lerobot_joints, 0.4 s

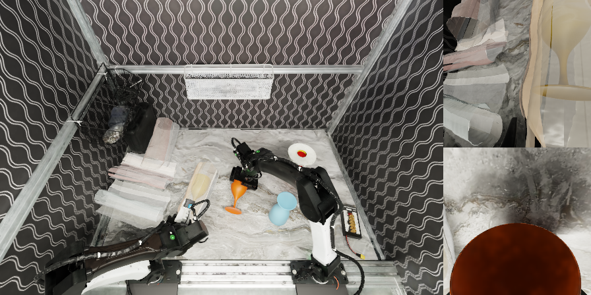R joints 36 119 92 -51 -10 51, 343 -27 60, 5 25 -97, -25 -93 -26, 79. L joints -63 54 20 -40 -53 -33, 189 234 85, 78 22 -59, -12 -87 -49, 7. Camera -120 56 908, 63 0 -78, 0 -100 0
{"right_j1.pos": 35.8, "right_j2.pos": 119.3, "right_j3.pos": 92.0, "right_j4.pos": -51.4, "right_j5.pos": -9.9, "right_j6.pos": 51.0, "right_grip.pos": 82, "left_j1.pos": -62.8, "left_j2.pos": 53.9, "left_j3.pos": 20.2, "left_j4.pos": -39.5, "left_j5.pos": -52.7, "left_j6.pos": -33.0, "left_grip.pos": 8}

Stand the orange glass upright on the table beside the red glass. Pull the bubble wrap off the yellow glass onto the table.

{"right_j1.pos": 33.5, "right_j2.pos": 106.0, "right_j3.pos": 96.3, "right_j4.pos": -58.2, "right_j5.pos": -0.1, "right_j6.pos": 45.4, "right_grip.pos": 40, "left_j1.pos": -61.6, "left_j2.pos": 48.5, "left_j3.pos": 33.4, "left_j4.pos": -58.1, "left_j5.pos": -52.1, "left_j6.pos": -31.5, "left_grip.pos": 0}
